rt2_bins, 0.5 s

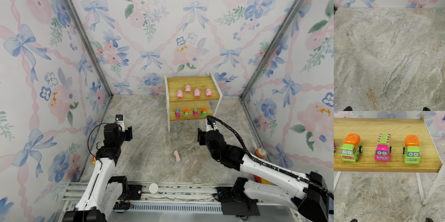R 279 -135 209, 91 10 -40, 11 -99 0, 62. L 301 316 181, 87 0 -50, 0 -100 0, 63. Camera -127 61 869, 63 2 -78, 2 -100 -1

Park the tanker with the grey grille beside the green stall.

0 128 128 128 129 127 127 82 128 128 128 128 128 128 80
